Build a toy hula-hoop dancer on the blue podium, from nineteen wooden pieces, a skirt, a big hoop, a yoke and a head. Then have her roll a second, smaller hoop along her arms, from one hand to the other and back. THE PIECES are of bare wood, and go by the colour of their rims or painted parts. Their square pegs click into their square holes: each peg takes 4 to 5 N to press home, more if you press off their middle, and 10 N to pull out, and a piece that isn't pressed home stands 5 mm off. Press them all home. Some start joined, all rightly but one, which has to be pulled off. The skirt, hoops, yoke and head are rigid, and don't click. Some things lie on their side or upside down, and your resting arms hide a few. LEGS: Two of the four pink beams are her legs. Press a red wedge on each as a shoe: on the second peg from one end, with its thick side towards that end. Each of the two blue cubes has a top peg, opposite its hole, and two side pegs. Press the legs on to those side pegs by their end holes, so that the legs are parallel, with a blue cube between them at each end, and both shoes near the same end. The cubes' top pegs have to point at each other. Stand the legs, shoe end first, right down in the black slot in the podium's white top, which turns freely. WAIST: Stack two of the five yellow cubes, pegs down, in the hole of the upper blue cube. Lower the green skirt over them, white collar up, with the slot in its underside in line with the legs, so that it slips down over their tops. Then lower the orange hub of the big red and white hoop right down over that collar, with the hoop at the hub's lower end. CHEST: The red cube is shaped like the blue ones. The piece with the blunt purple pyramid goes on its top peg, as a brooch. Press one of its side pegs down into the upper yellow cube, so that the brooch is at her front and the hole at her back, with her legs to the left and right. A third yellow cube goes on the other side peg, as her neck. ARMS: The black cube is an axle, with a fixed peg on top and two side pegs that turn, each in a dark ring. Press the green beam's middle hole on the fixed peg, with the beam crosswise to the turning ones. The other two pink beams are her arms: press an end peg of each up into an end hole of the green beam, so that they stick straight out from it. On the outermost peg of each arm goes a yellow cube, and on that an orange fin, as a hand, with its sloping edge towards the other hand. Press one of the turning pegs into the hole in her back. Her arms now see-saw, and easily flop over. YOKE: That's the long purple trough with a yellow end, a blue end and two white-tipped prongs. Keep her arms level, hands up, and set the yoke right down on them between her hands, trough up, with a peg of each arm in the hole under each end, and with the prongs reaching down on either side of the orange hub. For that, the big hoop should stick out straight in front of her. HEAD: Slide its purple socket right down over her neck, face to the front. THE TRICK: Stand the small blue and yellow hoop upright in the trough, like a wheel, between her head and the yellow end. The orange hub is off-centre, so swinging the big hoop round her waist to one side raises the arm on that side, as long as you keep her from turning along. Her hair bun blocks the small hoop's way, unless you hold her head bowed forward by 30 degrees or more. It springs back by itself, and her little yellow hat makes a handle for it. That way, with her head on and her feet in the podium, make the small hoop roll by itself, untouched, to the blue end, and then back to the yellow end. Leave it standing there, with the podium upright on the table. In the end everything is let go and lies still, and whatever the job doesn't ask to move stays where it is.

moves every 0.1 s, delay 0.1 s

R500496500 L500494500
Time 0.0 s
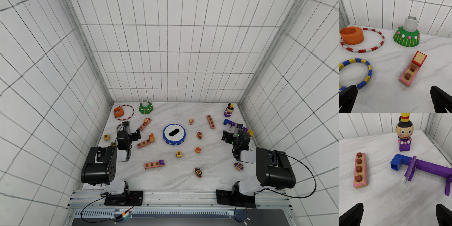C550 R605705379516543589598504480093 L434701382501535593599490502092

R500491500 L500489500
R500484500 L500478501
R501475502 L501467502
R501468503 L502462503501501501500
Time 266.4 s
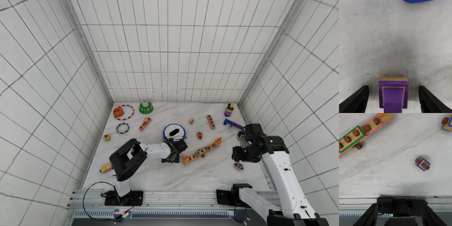C550 R586675323501598518600500494055 L499723338501597526600500496062

R477496529500503503500 L501475497
R474494529500501503500 L502472497
R471498531499502502500 L500467499502498498500
R468500530499502502500 L496467499502496498500
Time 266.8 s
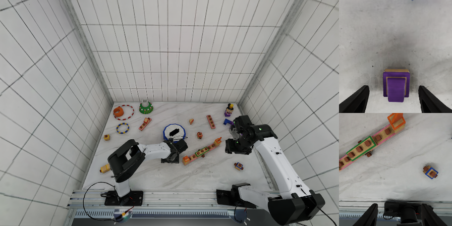C550 R580675331499599515600502495055 L499720337500597525600501496062

R467500528499502502500 L492468499501496498500
R465503527499503502500 L485468498501494498500
R463505525499503502500 L479468499500492498500
R462506523499502502500 L476469498500491498500
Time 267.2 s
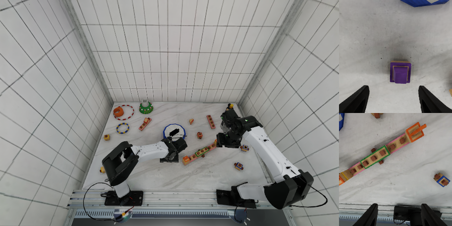C550 R569676339498599512600503496055 L497713335500597525600500500062

R460508522499502502500 L468470498500487499500
R459509519498503501500 L462472496499486499500
R459509517498502501500 L459475495498485500500
R458511514498502501500 L454477493498485500500
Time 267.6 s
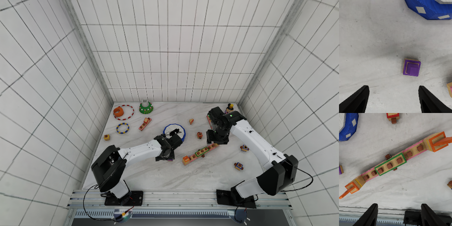C550 R559678345497600510600503497055 L491706336500597526600498509062

R457513512498503501500 L453479491497484500500
R458513509498502501500 L455480489497485500500
R457515507498502500500 L456479488497485499500
R457517505498502500500 L456480486497485499500
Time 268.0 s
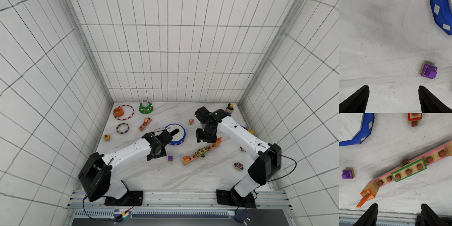C550 R544682349497600507600503498055 L477698336496597525596497527062

R458517504 L457481485496486499500
R458518502498502500500 L458482483496486499500
R458519500498503499500 L459483482495486499500
R459519498498502499500 L461483482496487498500
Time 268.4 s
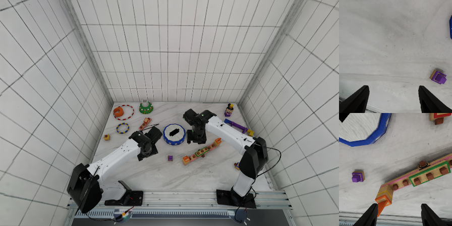C550 R532687349498600504600502498055 L464692335493597525591496542062

R459521495 L463483482496487498500
R459522493498502499500 L466483482496488498500
R461522492 L469484483496490497500
R461524490498502499500 L472483484497491497500
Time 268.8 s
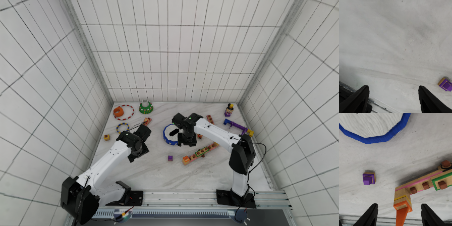C550 R519693348499600502600501499055 L452688332489597521583497556062

R462525488498502498500 L474480485499492496500
R464524488498502498500 L478480486499494497500
R468525488 L481482487499495497500
R474525488 L485485488499496497500
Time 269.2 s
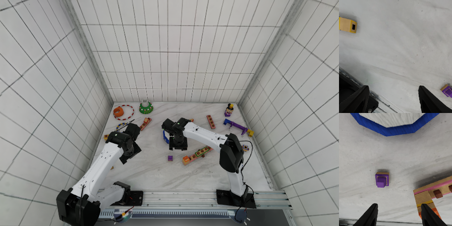C550 R508700344500600501600500499055 L443684329488598518575497566062

R478523490 L488487490500497497500
R482519493 L492488491500499497500
R486518494499501498500 L495489493501500497500
R489517496 L497490494501501497500
